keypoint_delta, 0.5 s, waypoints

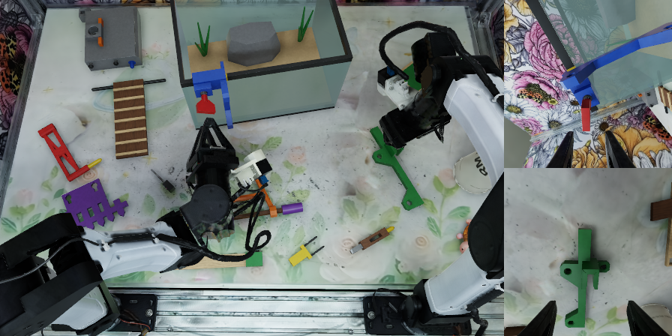R 298 751 351, 0 100 9, 89 -4 45, 67. L -91 657 317, -12 1 99, -44 90 -6, 31. Camera 844, -1 94 34, 100 2 0

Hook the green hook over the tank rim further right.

R506512502491497481502505480 L500500500498504500502496500
